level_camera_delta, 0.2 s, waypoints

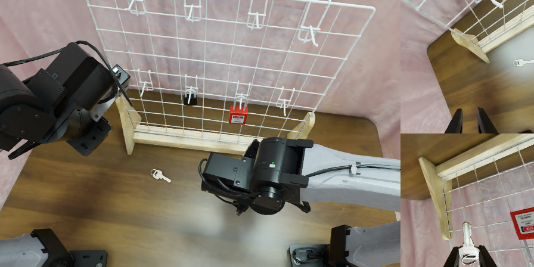R 150 523 281, 28 60 75, -85 -20 48, 24. L -208 447 299, -9 84 54, 74 42 -52, 18. Camera 720, 0 85 52, 100 0 0

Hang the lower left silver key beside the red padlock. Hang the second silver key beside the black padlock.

R457465515519484495493 L483512500499480498499
